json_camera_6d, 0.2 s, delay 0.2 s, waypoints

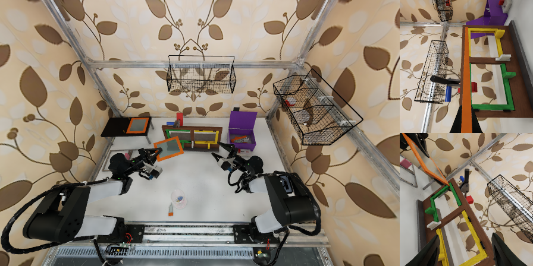R 83 79 703, -84 -50 23, 40 -84 -37, 62. L -198 87 718, 80 -46 39, 0 64 77, 4. Camera 801, 0 -63 -78
{"right": {"position": [0.083, 0.079, 0.703], "rotation": [-0.377, 0.218, -0.900, 0.399, -0.839, -0.370], "gripper": 0.062}, "left": {"position": [-0.198, 0.087, 0.718], "rotation": [0.602, 0.615, -0.510, -0.003, 0.640, 0.768], "gripper": 0.004}}

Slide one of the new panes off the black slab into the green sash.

{"right": {"position": [0.068, 0.083, 0.702], "rotation": [-0.354, 0.497, -0.792, 0.200, -0.787, -0.583], "gripper": 0.062}, "left": {"position": [-0.113, 0.086, 0.708], "rotation": [0.333, 0.728, -0.599, -0.003, 0.636, 0.772], "gripper": 0.000}}
